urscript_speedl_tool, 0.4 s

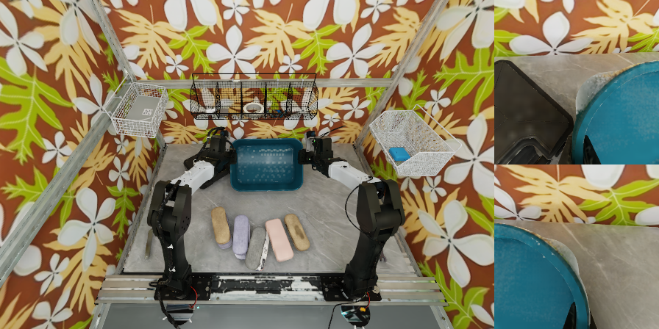R 249 719 660, -27 57 78, 96 18 21, 7. L -81 707 652, 27 57 77, 96 -19 -19, 8. Camera 864, -1 77 64, 100 1 0

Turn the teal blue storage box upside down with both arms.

speedl(in_tool([0.013, -0.011, -0.004, 0.01, 0.74, -0.20]), a=5) # right
rq_move(255) # right
speedl(in_tool([0.011, -0.007, -0.001, -0.04, 0.70, 0.20]), a=5) # left
rq_move(254) # left
